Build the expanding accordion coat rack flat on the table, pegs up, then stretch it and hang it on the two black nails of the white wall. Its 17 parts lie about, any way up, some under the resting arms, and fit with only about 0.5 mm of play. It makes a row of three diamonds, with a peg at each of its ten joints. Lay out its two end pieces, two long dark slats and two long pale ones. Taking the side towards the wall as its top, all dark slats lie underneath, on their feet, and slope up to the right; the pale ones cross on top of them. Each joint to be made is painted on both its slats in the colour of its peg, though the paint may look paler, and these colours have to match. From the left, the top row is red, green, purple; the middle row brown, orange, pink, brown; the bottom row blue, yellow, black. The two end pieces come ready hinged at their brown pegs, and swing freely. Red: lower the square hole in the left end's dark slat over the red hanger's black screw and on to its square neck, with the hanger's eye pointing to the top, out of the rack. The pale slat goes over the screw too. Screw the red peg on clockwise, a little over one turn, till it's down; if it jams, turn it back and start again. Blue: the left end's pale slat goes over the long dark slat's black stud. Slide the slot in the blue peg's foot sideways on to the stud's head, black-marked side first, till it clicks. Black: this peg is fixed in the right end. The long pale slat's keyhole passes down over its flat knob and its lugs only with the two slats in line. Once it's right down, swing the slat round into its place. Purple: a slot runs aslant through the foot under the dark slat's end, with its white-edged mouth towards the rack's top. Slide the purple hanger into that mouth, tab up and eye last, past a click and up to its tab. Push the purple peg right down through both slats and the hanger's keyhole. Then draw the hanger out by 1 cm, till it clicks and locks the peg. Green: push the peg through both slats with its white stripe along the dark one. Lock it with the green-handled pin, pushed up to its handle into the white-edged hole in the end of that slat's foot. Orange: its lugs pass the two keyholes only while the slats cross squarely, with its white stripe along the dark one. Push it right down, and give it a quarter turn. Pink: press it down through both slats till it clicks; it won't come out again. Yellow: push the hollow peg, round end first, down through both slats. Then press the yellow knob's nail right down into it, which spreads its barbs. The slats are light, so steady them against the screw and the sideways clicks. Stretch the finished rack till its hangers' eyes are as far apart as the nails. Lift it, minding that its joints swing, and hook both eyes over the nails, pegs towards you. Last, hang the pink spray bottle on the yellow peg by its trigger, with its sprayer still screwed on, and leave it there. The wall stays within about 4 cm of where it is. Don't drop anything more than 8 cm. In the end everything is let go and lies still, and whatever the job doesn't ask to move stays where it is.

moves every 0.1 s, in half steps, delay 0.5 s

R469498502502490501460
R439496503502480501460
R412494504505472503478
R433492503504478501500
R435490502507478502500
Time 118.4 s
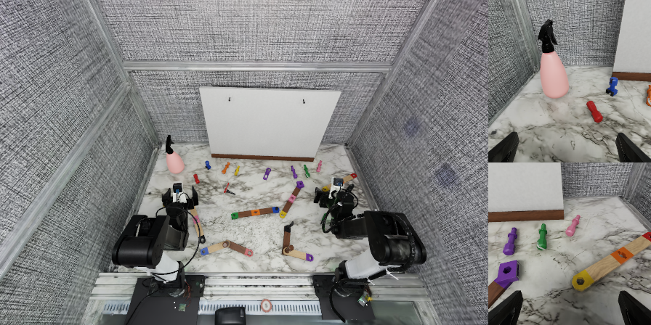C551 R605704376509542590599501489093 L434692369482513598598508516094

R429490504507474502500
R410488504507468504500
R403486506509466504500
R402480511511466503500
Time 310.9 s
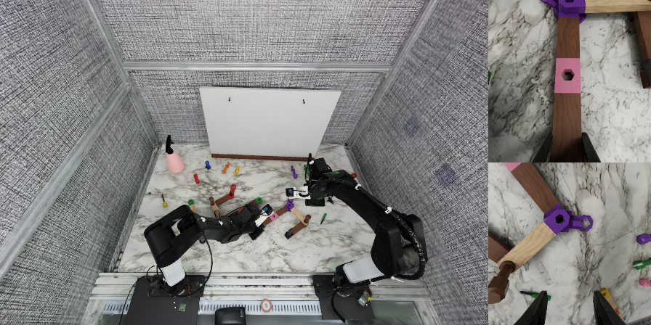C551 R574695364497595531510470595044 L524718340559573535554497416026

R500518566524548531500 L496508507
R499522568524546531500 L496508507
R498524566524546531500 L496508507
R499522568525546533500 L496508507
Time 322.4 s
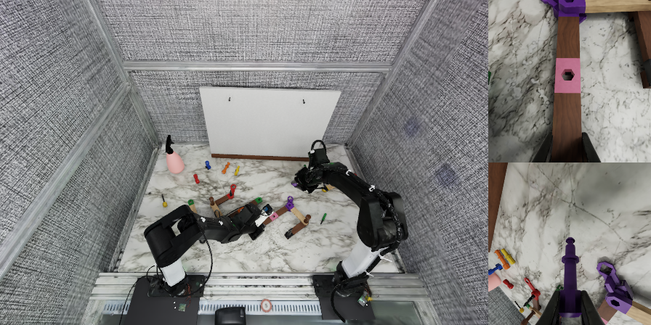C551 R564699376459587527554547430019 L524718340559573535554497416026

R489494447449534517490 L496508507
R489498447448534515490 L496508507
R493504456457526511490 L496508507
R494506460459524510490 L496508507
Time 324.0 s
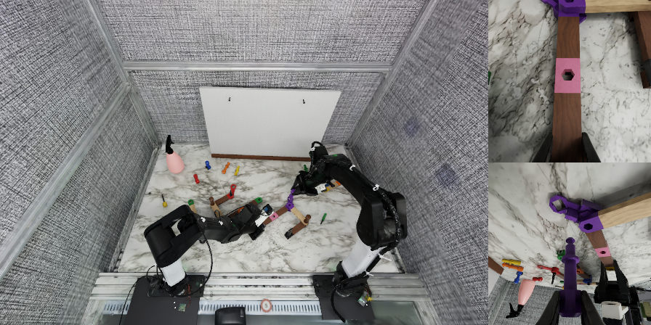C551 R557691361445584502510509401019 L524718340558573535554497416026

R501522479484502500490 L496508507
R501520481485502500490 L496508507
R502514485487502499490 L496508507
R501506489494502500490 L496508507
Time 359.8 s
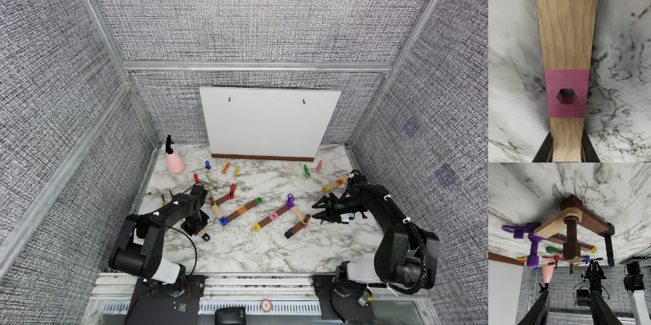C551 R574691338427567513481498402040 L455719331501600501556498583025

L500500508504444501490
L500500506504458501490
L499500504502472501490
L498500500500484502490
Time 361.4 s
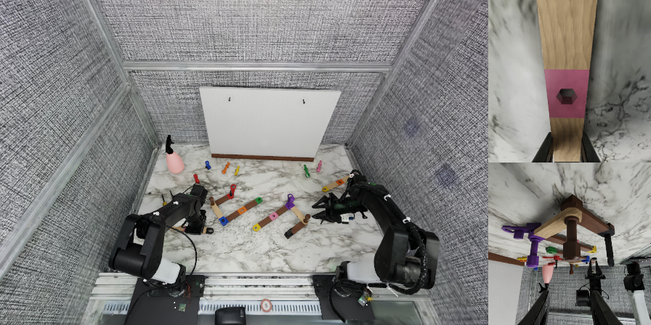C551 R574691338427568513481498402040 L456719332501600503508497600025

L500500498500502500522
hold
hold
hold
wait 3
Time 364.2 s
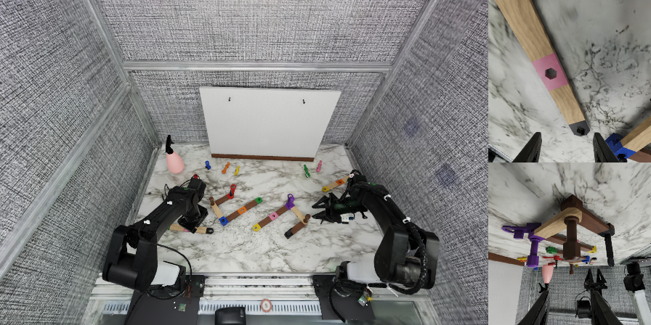C551 R574691338427568513481498402040 L456707331502600503559497581050

L501494512504640501500
L501494512504640501500
L501494512504640501500
L501494512504642501500
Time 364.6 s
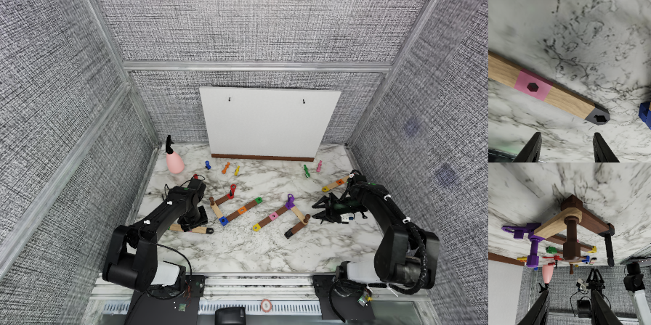C551 R574691338427568513481498402040 L455707330503600500596497527050

L501494512504642501500
L502494514504642501500
L502494514504640501500
L502494514504640501500
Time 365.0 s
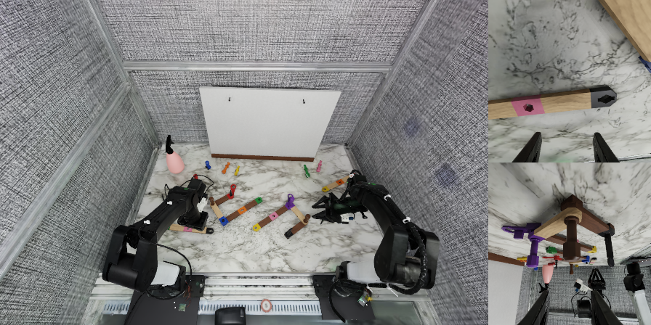C551 R574691338427568513481498402040 L454707331503600497592496461050

L502494514504640501500
L500494515505600488500
L500492515504560476500
L501490512504528466500
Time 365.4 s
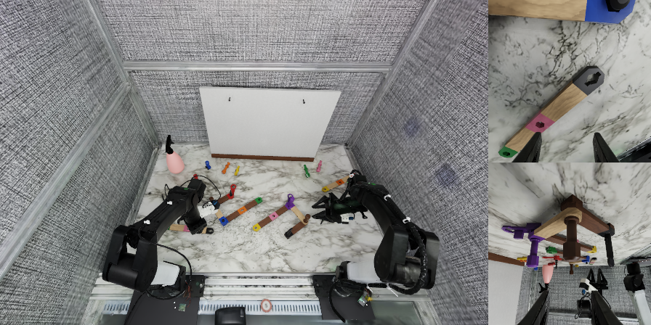C551 R574691338427568513481498402040 L454707331502600496548495412050

L505490511502512458500
L513490509502508467500
L517492508502506477500
L520494507502506485500
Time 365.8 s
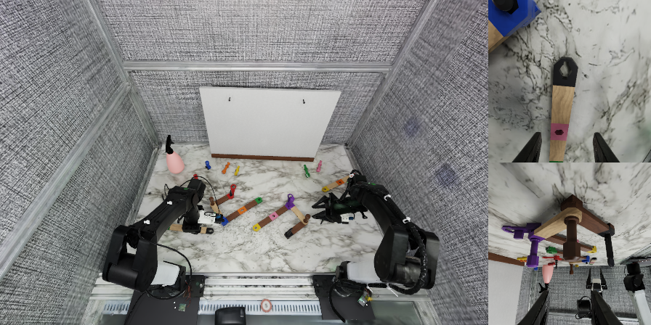C551 R574691338427568513481498402040 L453707332502600495497495400050

L516494506501504489500
L514496507502502491500
L512496505502502493500
L510496506
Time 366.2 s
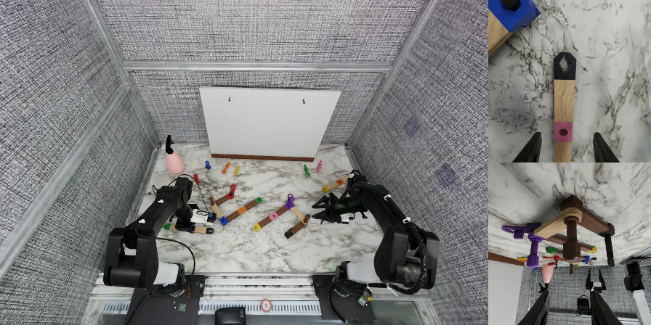C551 R574691338427568513481498402040 L451707333516599494493495400050

L506496507
L501498506
L501498506
L500498506
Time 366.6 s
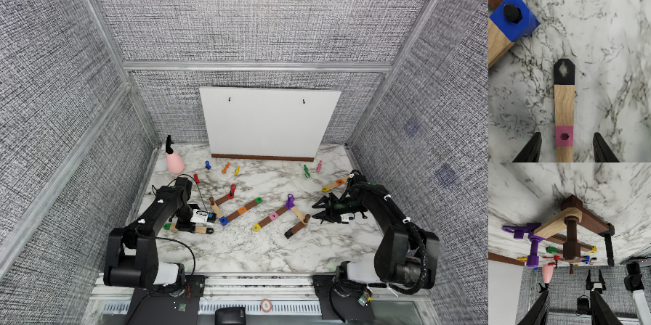C551 R574691338427568513481498402040 L453707333518598494491496400050

L500498506
L500498506
hold
hold
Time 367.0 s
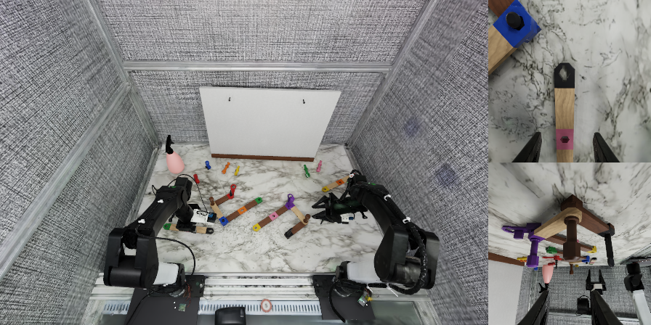C551 R574691338427568513481498402040 L454706333520598494491496401050

hold
hold
L498522500498500500494
L500538500498500500494
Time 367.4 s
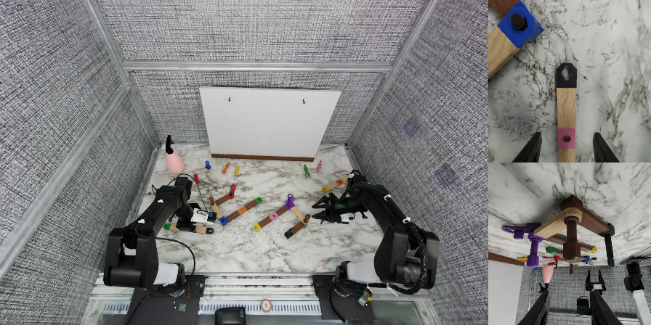C551 R574691338427568513481498402040 L454706334520598495491497400050

L500548498
L502552491
L502544493
L503540495
L503534495
L502530493
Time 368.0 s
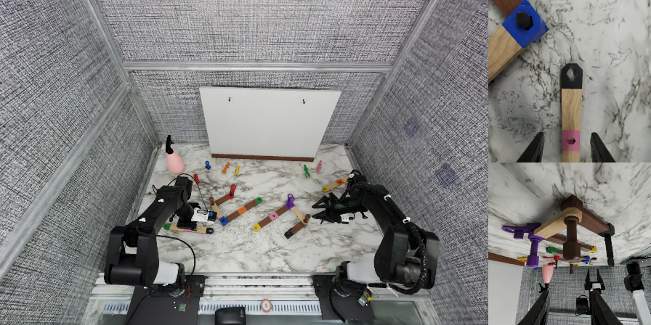C551 R574691338427568513481498402040 L454709335520598496491497400045

L503528489
L503530487
L502530485
L502528485
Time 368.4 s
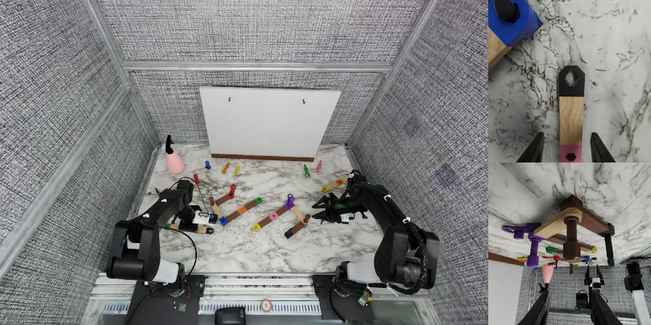C551 R574691338427568513481498402040 L454714335520598496491498400045

L500520485
L500516485
L500514485
L500514484494500500500
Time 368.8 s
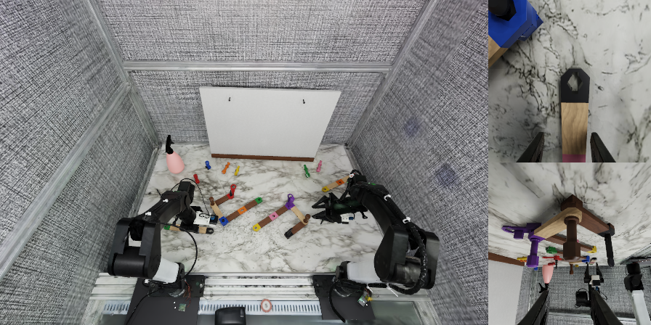C551 R574691338427568513481498402040 L454716335520598497490499401045

L500514484494500500500
L500512485
L502506491
L501502496
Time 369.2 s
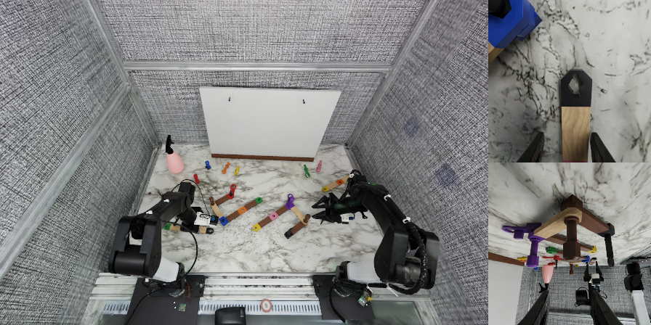C551 R574691338427568513481498402040 L454717336520598497490499401045

hold
hold
hold
hold
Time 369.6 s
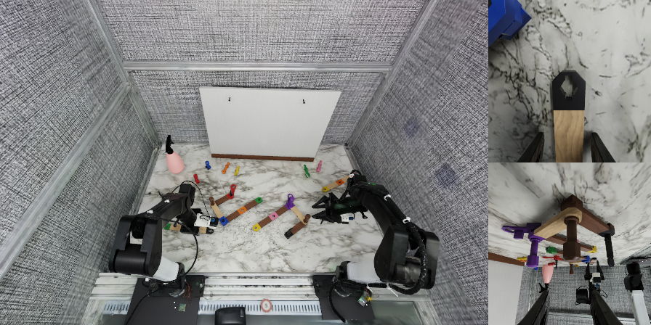C551 R574691338427568513481498402040 L454719334520598495490497401045

L502500500500500500460
L500500500500500500460
L500500500500500500477
L500500500500500500476
L500500500500500500476
hold
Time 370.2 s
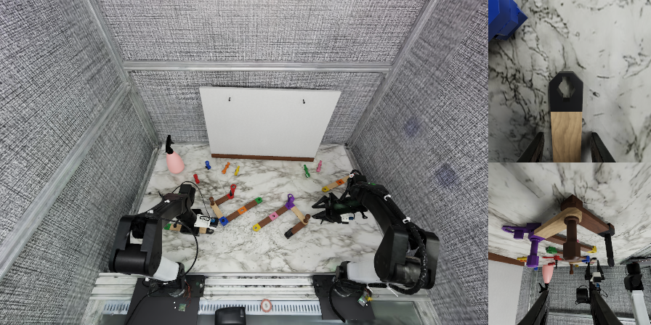C551 R574691338427568513481498402040 L454719334520598495490497401025

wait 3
R492522500500498500496 L500474500
R484544500 L500448500
R479556499500496500500 L516422498499496502490
R478556502 L532406498501492504490
R484542508 L533420492499490504490
R488532509 L543442483495482505490
R489528507 L555460480492476508490
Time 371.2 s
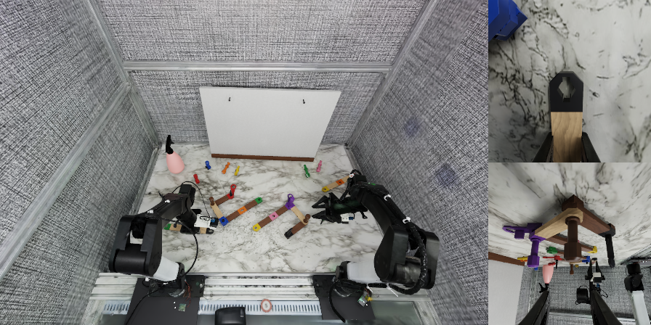C551 R574692338428568513481499402038 L454719333520598494490496401025

R488526503 L568464483494474510490
R490522501 L570464490499470511490
R492516500 L567466497503464512490
R493512498 L568470499503464512490
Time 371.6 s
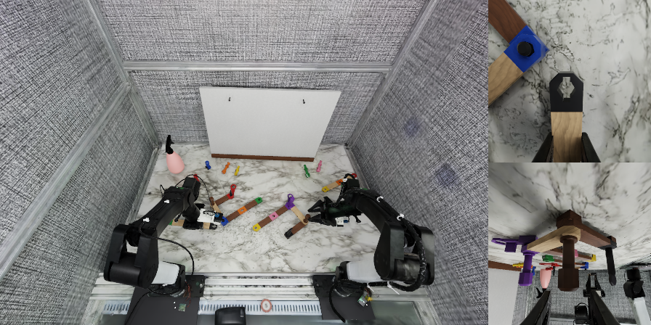C551 R571699338427568512482499402037 L460707334521598496491498400025

R495512495 L571474502503462512490
R494512493 L571478504505462511490
R494512493 L571478504507462511490
R494508493 L572476506508462508490
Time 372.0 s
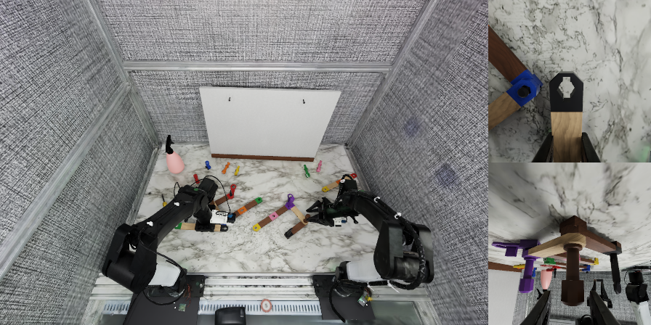C551 R570701339428568513482500402037 L475703329518598493498493400025

R497504497 L575474510508462506490
L575474510509462504490
L577476509509464504490
L579476509511464503490
